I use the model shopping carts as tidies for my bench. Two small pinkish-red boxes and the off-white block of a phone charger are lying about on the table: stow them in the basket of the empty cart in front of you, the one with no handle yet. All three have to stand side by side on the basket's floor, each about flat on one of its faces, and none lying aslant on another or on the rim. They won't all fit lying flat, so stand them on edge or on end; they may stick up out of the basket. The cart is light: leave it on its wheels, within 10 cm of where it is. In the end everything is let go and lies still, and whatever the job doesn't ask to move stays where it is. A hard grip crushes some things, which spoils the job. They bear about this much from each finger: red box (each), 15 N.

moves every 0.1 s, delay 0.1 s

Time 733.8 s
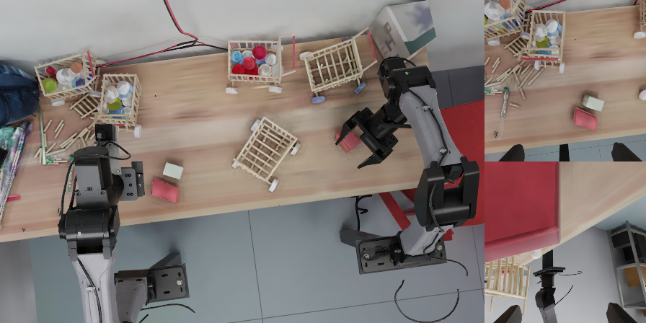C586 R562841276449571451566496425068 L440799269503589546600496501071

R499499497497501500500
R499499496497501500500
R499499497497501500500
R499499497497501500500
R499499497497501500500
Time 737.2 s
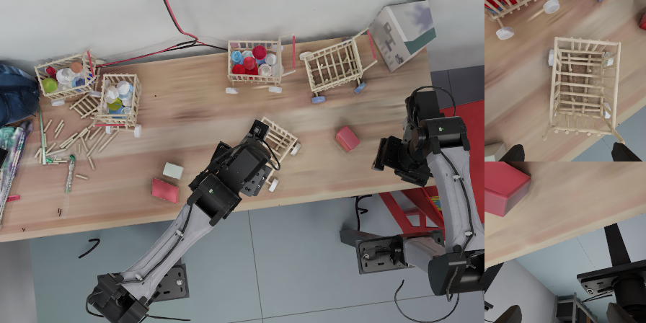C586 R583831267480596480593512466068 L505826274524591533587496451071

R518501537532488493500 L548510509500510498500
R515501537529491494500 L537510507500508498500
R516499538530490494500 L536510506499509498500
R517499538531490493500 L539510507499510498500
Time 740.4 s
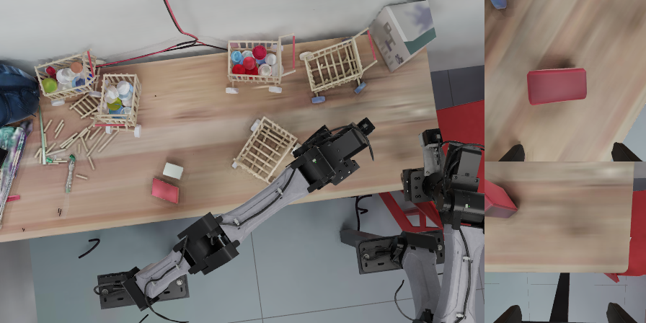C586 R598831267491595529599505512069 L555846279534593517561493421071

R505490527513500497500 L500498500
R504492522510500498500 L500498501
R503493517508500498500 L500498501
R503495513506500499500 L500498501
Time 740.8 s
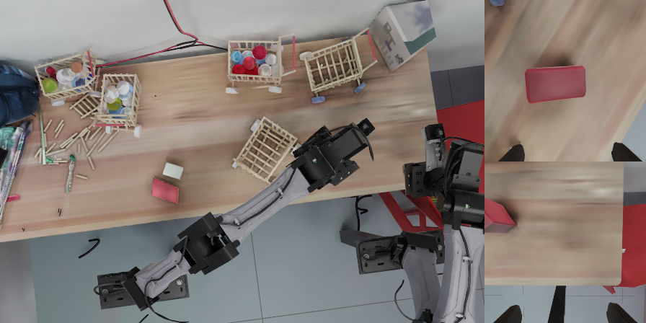C586 R599829271492593536599503513069 L555846279533593517561492421071

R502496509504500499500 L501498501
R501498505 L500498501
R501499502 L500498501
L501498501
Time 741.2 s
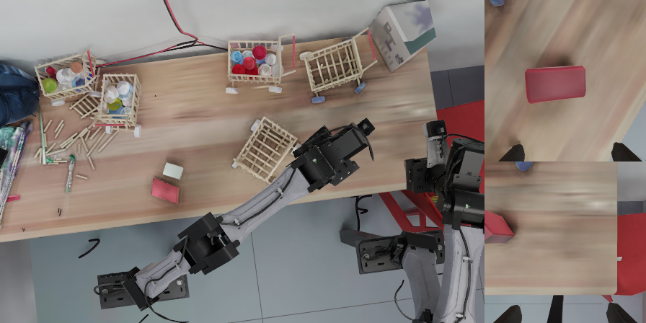C586 R600828274493592540599502513069 L555846279533593517561492421071

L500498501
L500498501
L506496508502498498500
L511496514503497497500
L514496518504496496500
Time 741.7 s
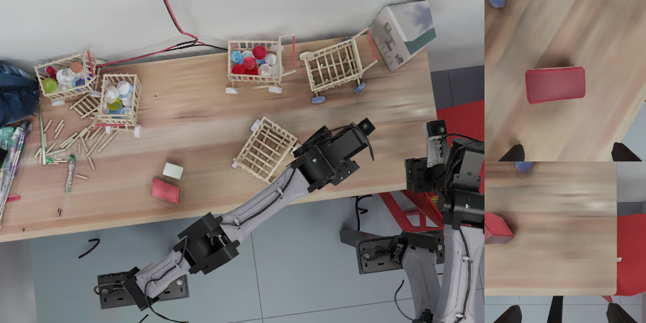C586 R600828274493592540599502513069 L557844280536592518561492421071

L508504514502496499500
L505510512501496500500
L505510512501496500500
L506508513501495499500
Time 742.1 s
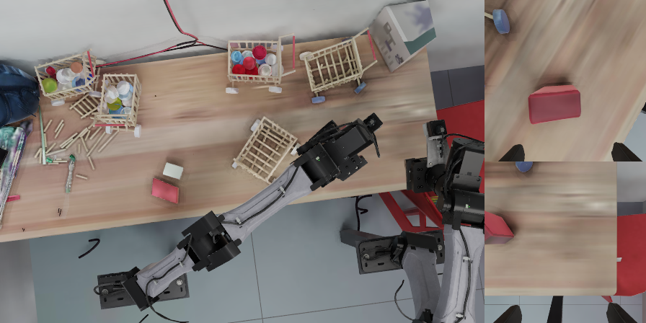C586 R600828274493592540599502513069 L560843282538590520561492421071

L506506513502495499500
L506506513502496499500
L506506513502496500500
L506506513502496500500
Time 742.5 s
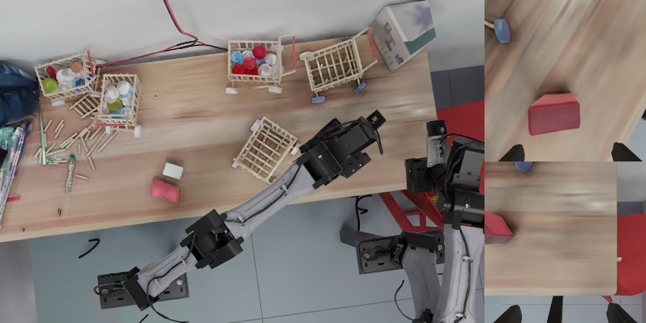C586 R600829274493592539599502513069 L563842284541589522561491421071

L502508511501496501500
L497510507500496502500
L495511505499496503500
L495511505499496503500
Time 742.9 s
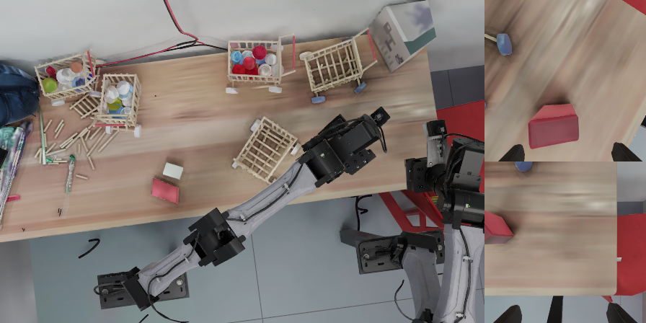C586 R600829274493592539599502513069 L565841286542588523561491421071

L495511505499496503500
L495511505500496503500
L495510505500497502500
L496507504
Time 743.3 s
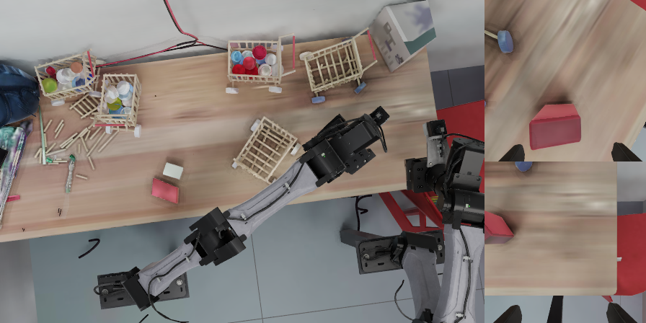C586 R600829274493592539599502513069 L564842286540588524563492423071

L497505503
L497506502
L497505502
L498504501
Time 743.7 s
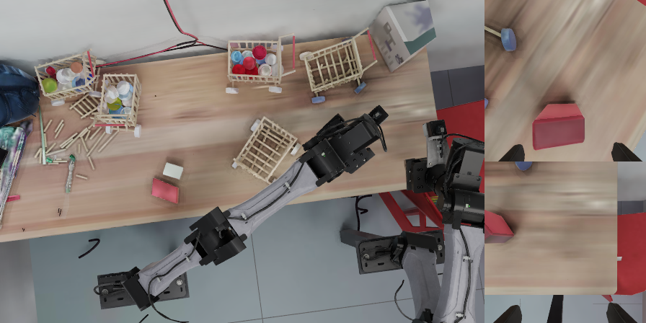C586 R600829273493592539599502513069 L563844286539589524564492423071

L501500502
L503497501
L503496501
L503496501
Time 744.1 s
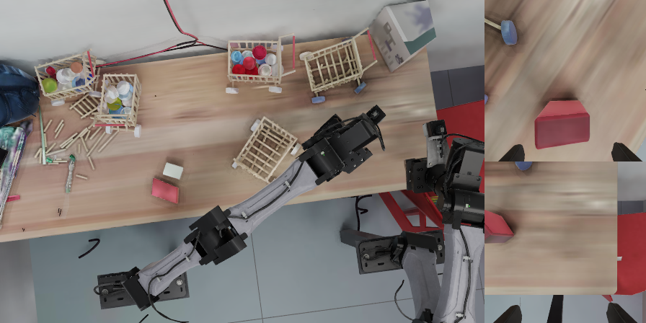C586 R600829273493592539599502513069 L563845287538589524564493424071

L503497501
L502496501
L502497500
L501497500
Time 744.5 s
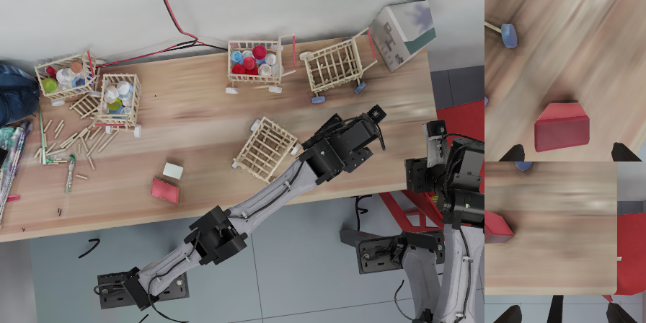C586 R600829273493592539599502513069 L563845287539589524564492424071

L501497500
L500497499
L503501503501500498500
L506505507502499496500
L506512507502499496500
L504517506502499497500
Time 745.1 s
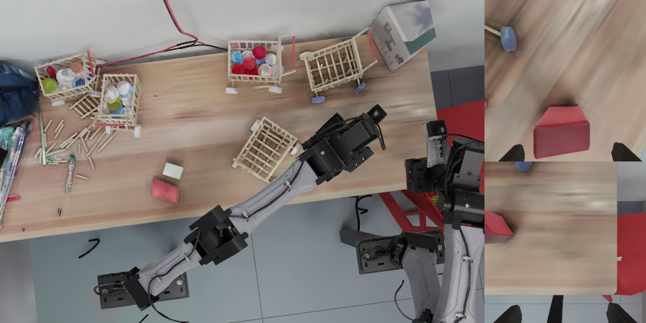C586 R600828273493592539599502513069 L564847288540588525564492424071

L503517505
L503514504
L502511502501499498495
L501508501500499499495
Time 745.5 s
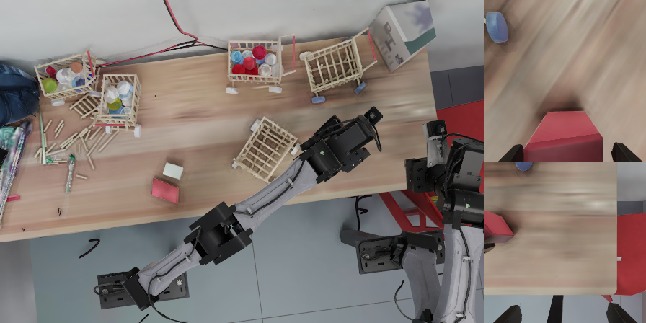C586 R600828273493592539599502513069 L564855288540588525564492424069

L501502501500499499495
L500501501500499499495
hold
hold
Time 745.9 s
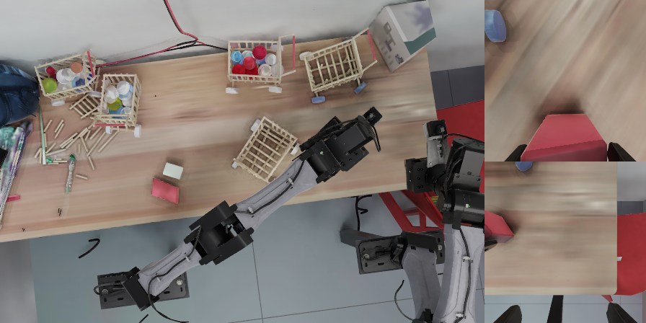C586 R600828273493592539599502513069 L564856288540588525564492424062

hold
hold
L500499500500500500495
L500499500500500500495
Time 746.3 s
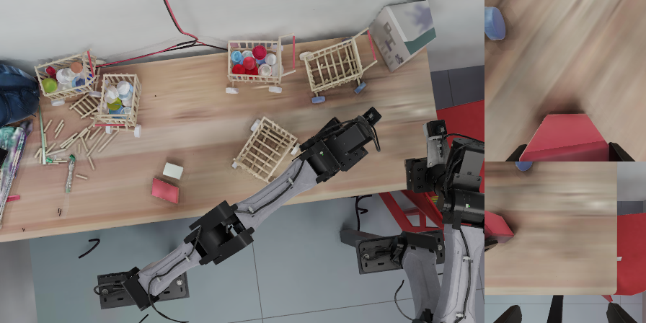C586 R600828273493592539599502513069 L564856288540588525565492424060

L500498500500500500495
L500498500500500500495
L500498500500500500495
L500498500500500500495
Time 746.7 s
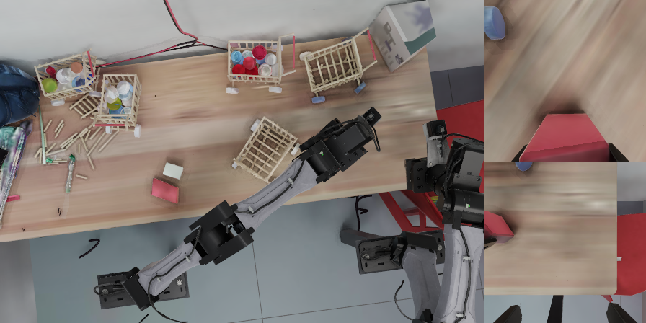C586 R600828273493592539599502513069 L564856288540588525565492424053

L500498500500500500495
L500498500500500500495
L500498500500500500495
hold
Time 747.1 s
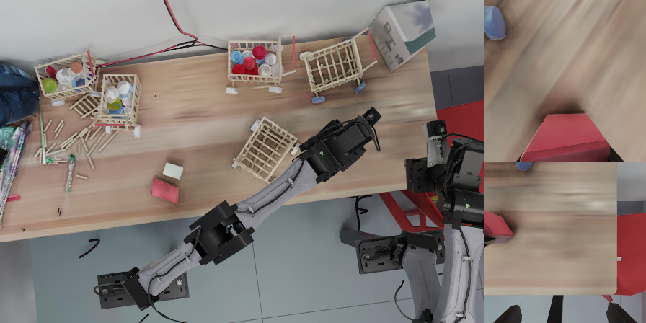C586 R600828273493592539599502513069 L564856288540588525565492424047

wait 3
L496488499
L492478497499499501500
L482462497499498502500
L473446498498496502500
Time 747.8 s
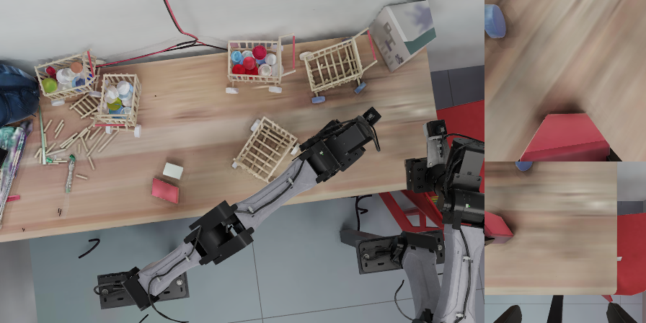C586 R600828273493592539599502513069 L563856287538589524565492425047

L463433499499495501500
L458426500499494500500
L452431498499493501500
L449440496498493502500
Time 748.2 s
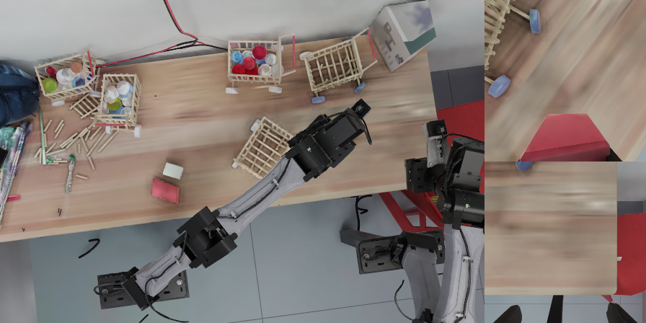C586 R600828273493592539599502513069 L552837290537589526570492429047

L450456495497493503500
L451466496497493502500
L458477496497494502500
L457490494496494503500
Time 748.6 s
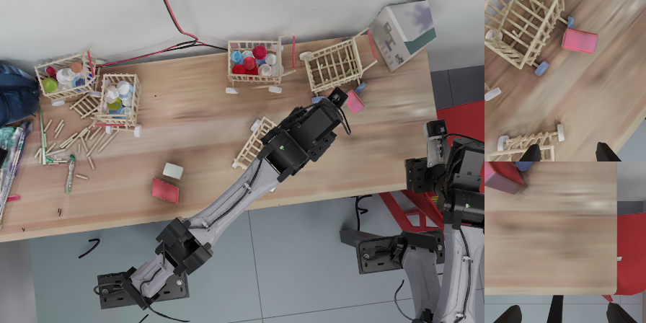C586 R600828273493592539599502513069 L538823292535589529576492435046

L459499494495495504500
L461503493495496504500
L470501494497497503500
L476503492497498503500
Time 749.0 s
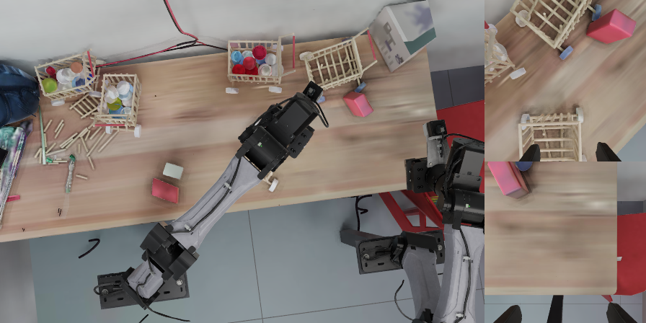C586 R600828273493592539599502513069 L527824293530591529580492441046

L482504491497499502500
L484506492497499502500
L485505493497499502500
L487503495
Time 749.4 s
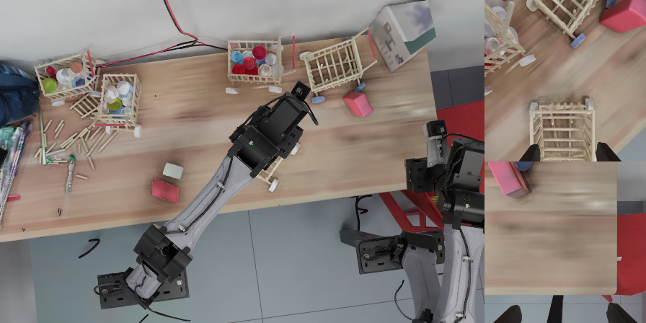C586 R600828273493592539599502513069 L522826292527592527582492443046

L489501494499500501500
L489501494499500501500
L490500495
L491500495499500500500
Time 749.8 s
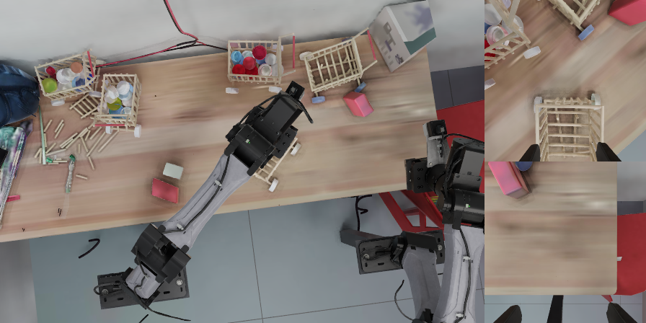C586 R600828273493592539599502513069 L519828291525593525583493445046

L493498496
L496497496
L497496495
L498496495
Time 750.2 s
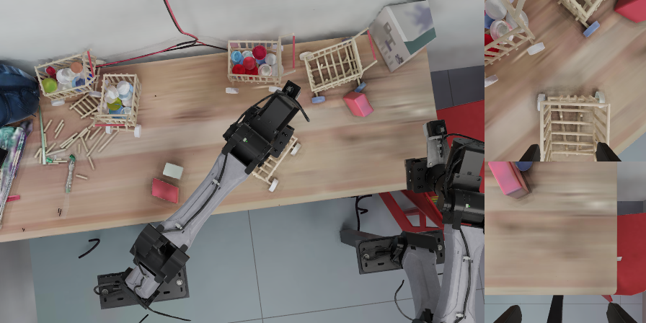C586 R600828273493592539599502513069 L518829292524594525584493445046

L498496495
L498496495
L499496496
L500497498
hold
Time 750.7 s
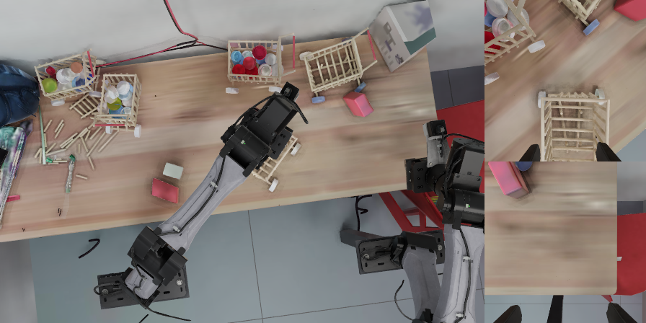C586 R600828273493592539599502513069 L517827291525593526583493445046

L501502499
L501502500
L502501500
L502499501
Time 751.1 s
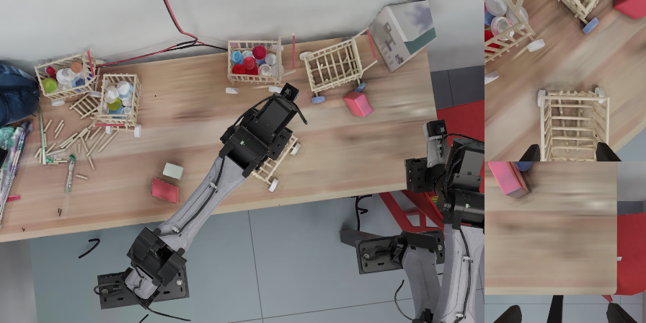C586 R600828273493592539599502513069 L517828290525594525583493445046

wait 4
R498501507501507501500
R496502514502514502500
R491505521502521505500
R488506526502525507500
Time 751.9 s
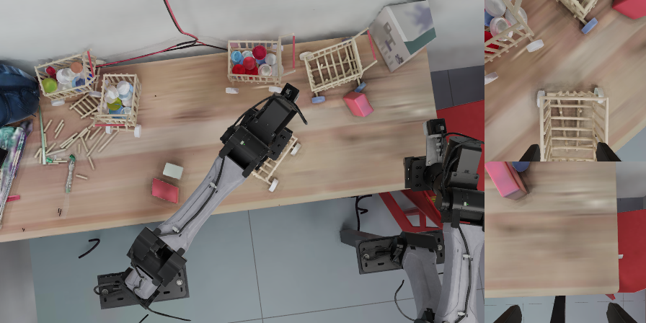C586 R598829275494592538600503506069 L517828290525594525583493444046

R487508528502528508500
R486508529503530508500
R485507530503531508500
R485506530504531508500
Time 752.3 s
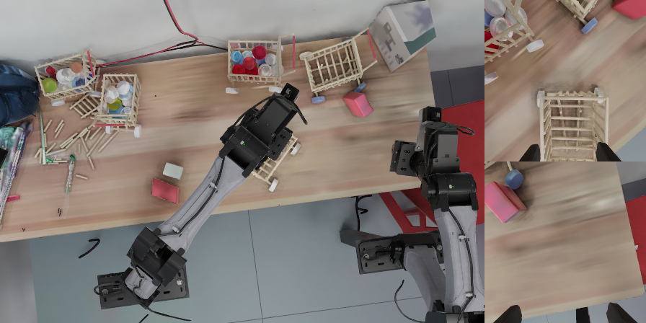C586 R593834281497593536598509483069 L517828290525594525583493444046

R485505530504531509500
R485504530504531509500
R484504530504531509500
R483505530503531508500
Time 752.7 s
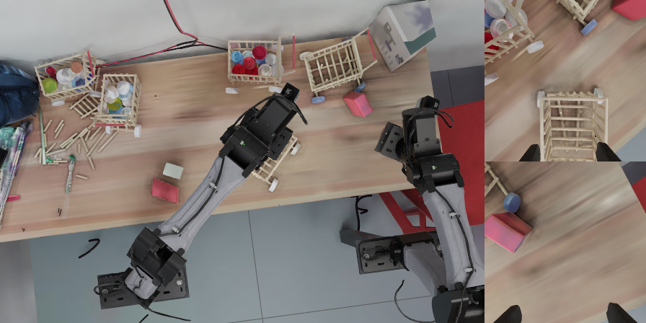C586 R587837288500594535589516458069 L517827291526593525583492444046

R483506528503530508500
R483507527503530508500
R484508526502530508500
R484508524502529508500
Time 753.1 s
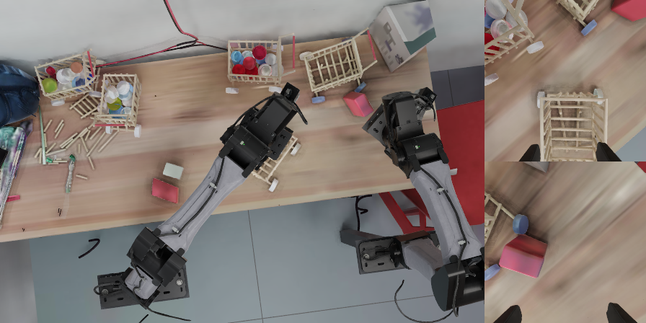C586 R582840295502594533574520436069 L517827291526593525583492444046

R489505518502522506500
R490504515502519504500
R491504514501517504500
R490505514501516503500
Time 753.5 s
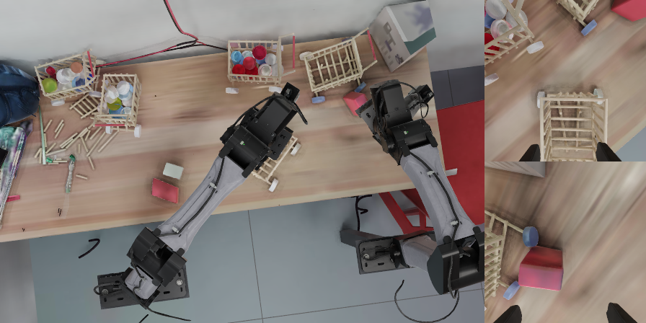C586 R578841300503595533559524423069 L517827291526593525583492444046

R492507511500514502500
R495505507501510501500
R495504506501509501500
R495504507501508501500
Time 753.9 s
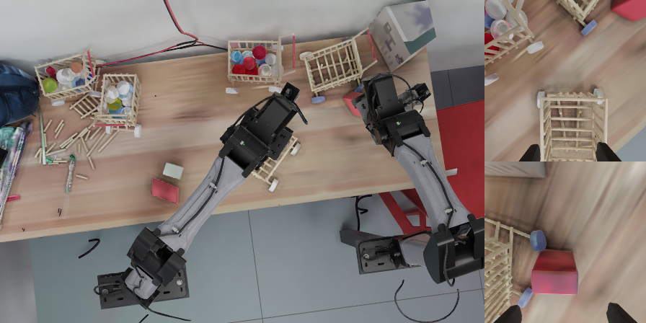C586 R576842302504595531551525418069 L517827291526593525583492444046

R494505508500508501500
R493506509500507500500
R494505506500506500500
R496504504500504499500
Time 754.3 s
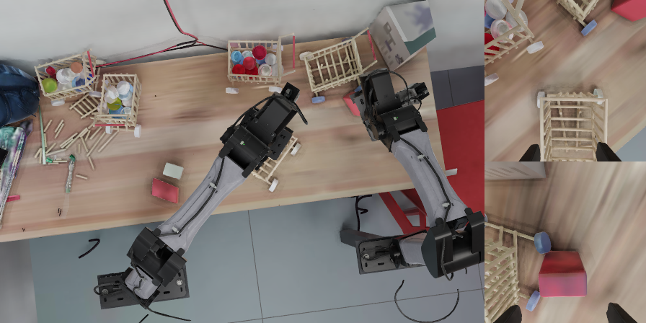C586 R574843304504595531545526415069 L517827291526593525583492444046

R498503502501503499500
R499503501
R499503501
R499503501
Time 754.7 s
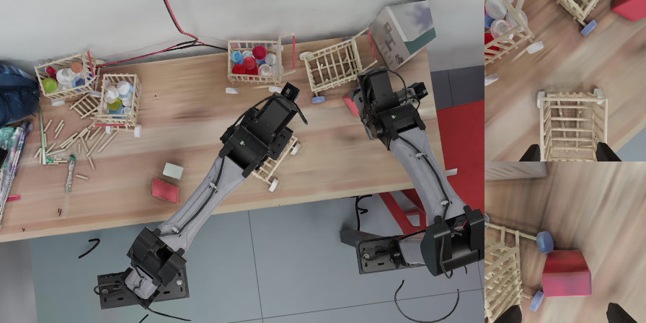C586 R574843305504595531544527414069 L517827291526593525583492444046

R500503500
R500503500
R501503500
R501503499
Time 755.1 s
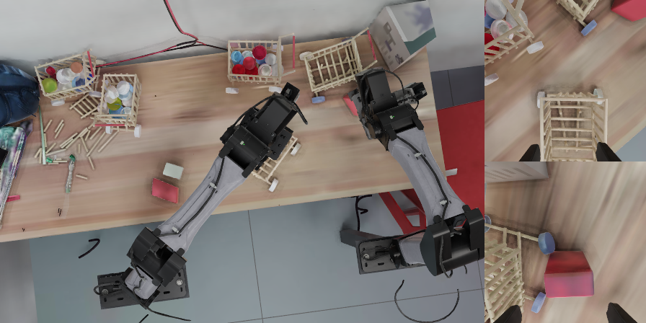C586 R574843305505595532543527414069 L517827291526593525583492444046

R501502499
R500502498
R500502498
R500502498
R500506503504497499500
R499510507510495498500
R498515506510494498500
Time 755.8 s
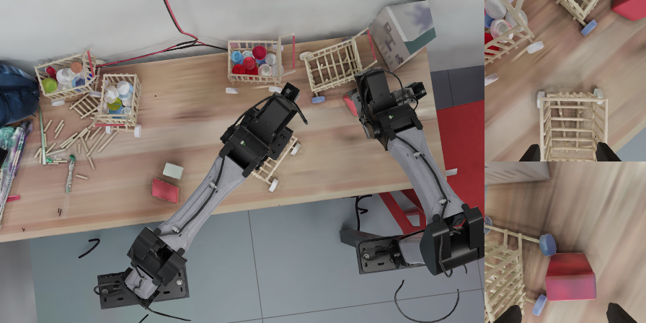C586 R574846306506594534544528415069 L517827291525593525583492444046

R497512506509494499500
R496501510509495500500
R496499510508496501500
R497500508505497500500
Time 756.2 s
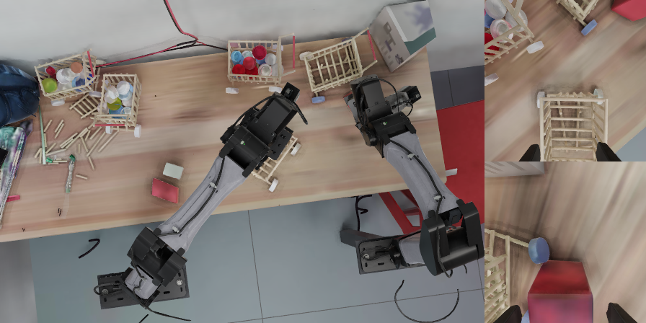C586 R573852306506592538547531417069 L517827291525593525583492444046

R498503505503498500500
R498504504502498500500
R499508501500498499495
R500511499499498498495
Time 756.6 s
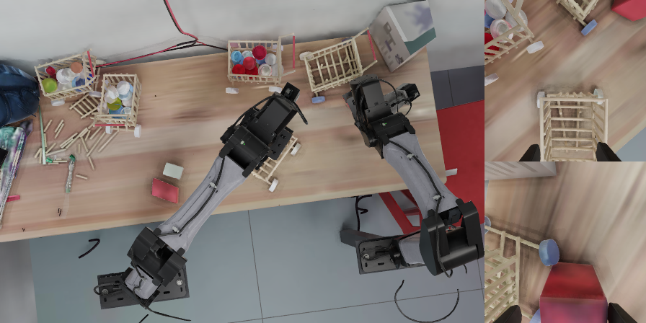C586 R573852308505591541546534418067 L517827291525593525583492444046

R500512497498497498495
R500509497499498499500
R501506498
R500503499
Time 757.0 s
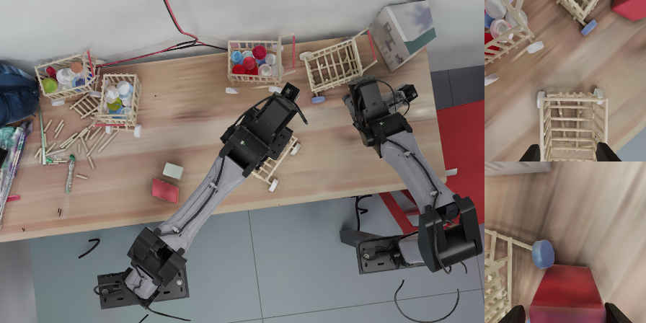C586 R573855307505592540547533418063 L517827291525593525583492444046

R500502499
R500502499
R500502499
R500502499
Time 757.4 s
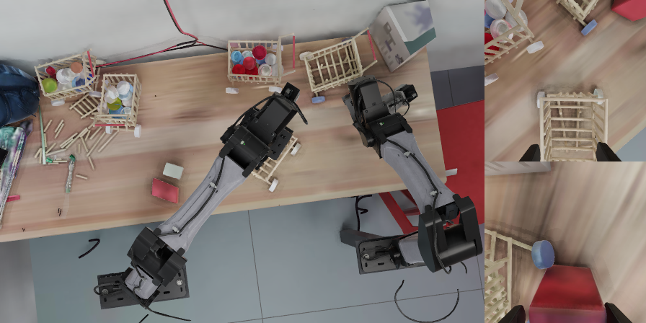C586 R573855308505592540547533418063 L517827291525593525583492444046

R500502499499498499495
R500501499499498499495
R500501499499499499495
R500500499500499500495
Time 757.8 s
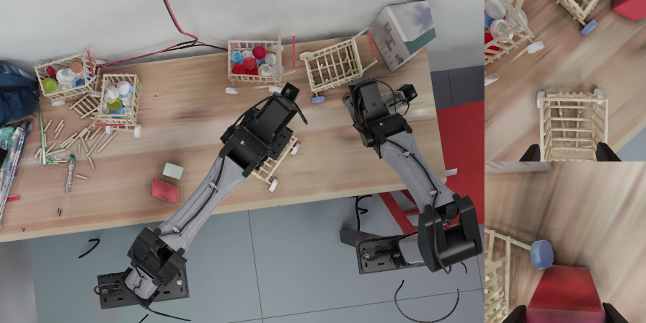C586 R573855307505592540549532419057 L517827291525593525583492444046

R500500499500500500495
R500500499500500500495
R500500500500500500495
R500499500500500500495
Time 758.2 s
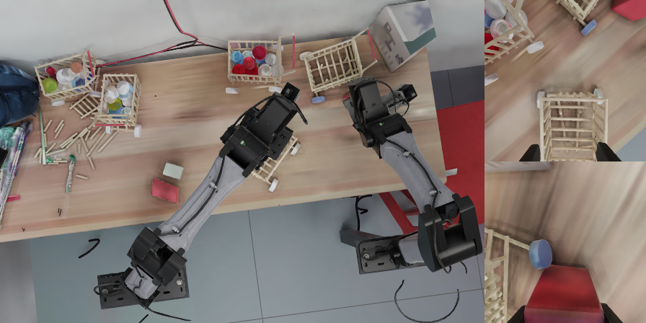C586 R573855307505592539549532419051 L517827291525593525583492444046

hold
hold
hold
R500500500500500500508
hold
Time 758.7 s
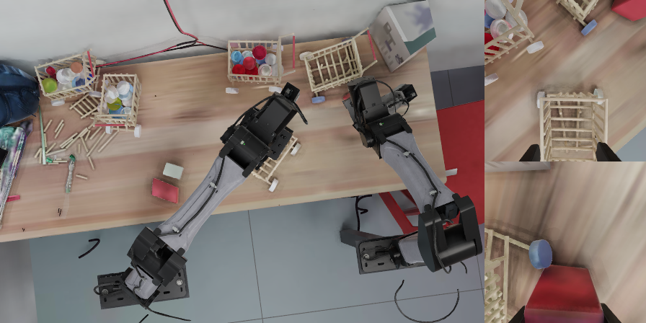C586 R573855307505592539549532419050 L517827291525593525583492444046

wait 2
R500494496
R500489492500501500500
R498482485
R497474479
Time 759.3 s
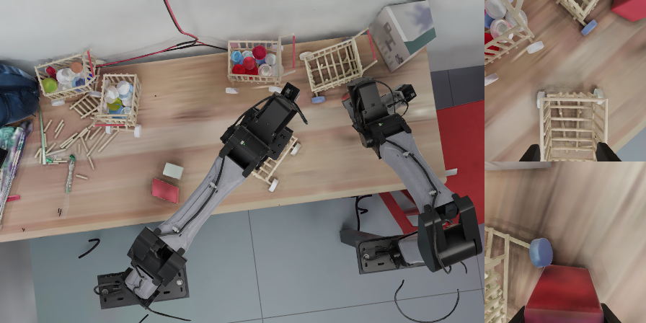C586 R572855306505592539550531419050 L517827291525593525583492444046

R495471468
R495473461502502501500
R499483465
R500492461500502500500
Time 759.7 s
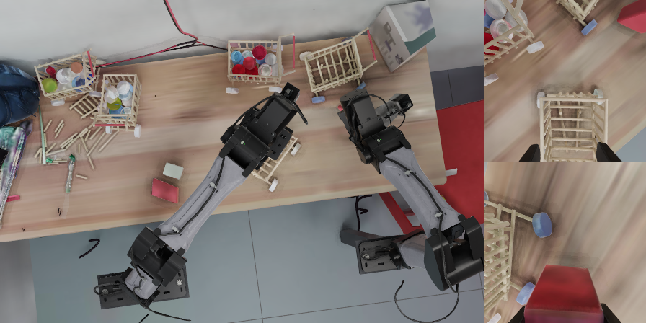C586 R568848297503591541553534422050 L517827291525593525583492444046

R500496459500502499500
R497497455501501500500
R494497456501500501500
R494500458501501501500
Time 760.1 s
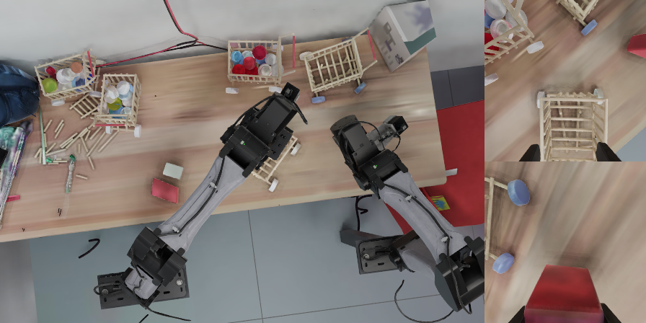C586 R565848284502591541557533425050 L517827291525593525583492444046

R497502468
R499506478500503501500
R501508486501503502500
R502509491501503502500
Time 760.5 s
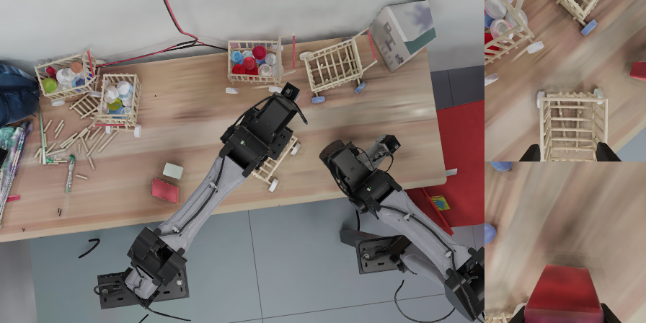C586 R563852275501592539559531426050 L517827291525593525583492444046

R501508496502503502500
R500503502503504503500
R501502502503503502500
R501500502502503501500
